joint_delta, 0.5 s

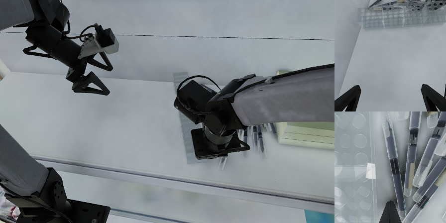R joints 57 106 65 -39 10 38, 216 -20 16, 23 6 -97, 30 -95 1, 0. L joints 10 95 78 -70 36 84, 317 269 150, 14 -56 -81, -97 -25 1, 92. Camera -84 -14 548, 60 20 -77, 19 -98 -10

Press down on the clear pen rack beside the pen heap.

R500364608297547541549
